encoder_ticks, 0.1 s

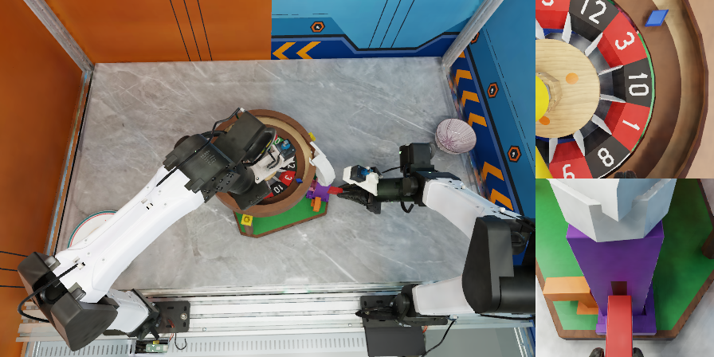R joints -3 94 43 -26 -54 -72, 287 -182 68, 18 80 -57, 98 -22 -1, 14. L joints -44 96 92 -67 6 15, 260 37 202, 17 -29 -94, -87 -50 0, 0. Camera 33 21 837, 36 -1 -93, -3 -100 0
2017,3120,2539,1757,1430,1226,14,1547,3135,3090,1288,2111,2222,0

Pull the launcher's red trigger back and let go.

2019,3147,2507,1786,1503,1240,0,1547,3135,3090,1288,2111,2222,0
